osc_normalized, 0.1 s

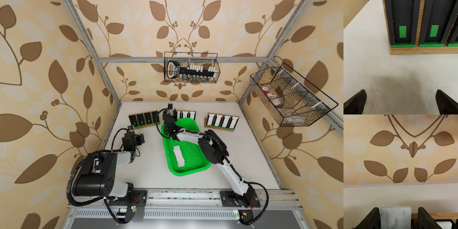R 532 76 143, 99 -7 -9, -7 -100 1, 53. L 361 340 43, 80 19 -56, 22 -97 -2, 94. Camera -47 61 792, 63 1 -77, 1 -100 -1

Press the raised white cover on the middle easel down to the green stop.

[0.015, 0.003, 0.073, -0.009, 0.114, 0.000, -0.13, 0.000, 0.000, 0.000, 0.000, 0.000, 0.000, -1.00]
